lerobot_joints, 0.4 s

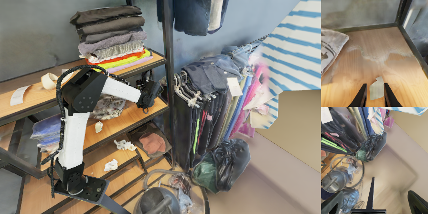R joints -12 77 99 -85 -6 -10, 274 -445 595, 46 0 -89, -1 -100 -1, 94. L joints -26 125 77 -5 -50 -45, 496 297 336, 69 51 -52, 59 -81 -1, 26. Camera -85 9 840, 70 21 -68, 21 -97 -9
{"right_j1.pos": -12.4, "right_j2.pos": 77.5, "right_j3.pos": 98.9, "right_j4.pos": -84.7, "right_j5.pos": -5.7, "right_j6.pos": -10.3, "right_grip.pos": 100, "left_j1.pos": -26.2, "left_j2.pos": 124.6, "left_j3.pos": 77.1, "left_j4.pos": -5.4, "left_j5.pos": -49.6, "left_j6.pos": -44.9, "left_grip.pos": 27}

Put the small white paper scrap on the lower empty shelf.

{"right_j1.pos": -12.4, "right_j2.pos": 77.5, "right_j3.pos": 98.9, "right_j4.pos": -84.7, "right_j5.pos": -5.7, "right_j6.pos": -10.3, "right_grip.pos": 100, "left_j1.pos": -23.9, "left_j2.pos": 120.4, "left_j3.pos": 65.6, "left_j4.pos": 11.2, "left_j5.pos": -37.8, "left_j6.pos": -30.0, "left_grip.pos": 49}
